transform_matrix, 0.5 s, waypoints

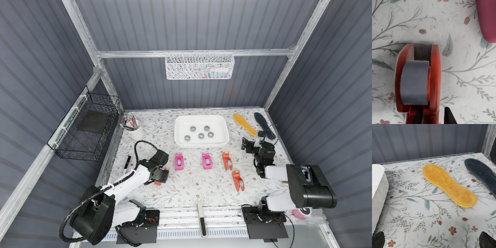R 374 -328 114, 95 -6 -32, -10 -99 -10, 96. L 194 209 41, 22 -7 -97, -29 -96 0, 22. Camera -121 66 886, 63 0 -77, -2 -100 -1
right matrix: 0.307 -0.097 0.947 0.374 -0.129 -0.990 -0.059 -0.328 0.943 -0.104 -0.317 0.114; gripper: 0.096
left matrix: 0.932 -0.288 0.219 0.194 -0.280 -0.958 -0.067 0.209 0.230 0.001 -0.973 0.041; gripper: 0.022

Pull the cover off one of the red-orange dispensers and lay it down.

left matrix: 0.931 -0.287 0.225 0.197 -0.281 -0.958 -0.061 0.208 0.233 -0.006 -0.972 0.039; gripper: 0.021
